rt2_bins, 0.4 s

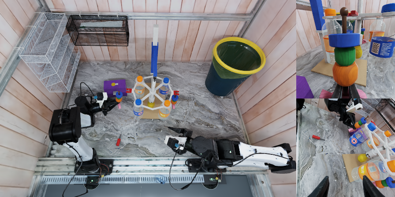R 98 -81 236, 54 75 -40, 80 -29 53, 49. L 314 185 154, 30 -95 0, -95 -30 -2, 8. Camera -130 20 947, 50 -1 -86, -1 -100 1

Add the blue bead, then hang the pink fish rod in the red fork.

0 128 128 128 128 128 128 114 128 129 128 128 127 128 255
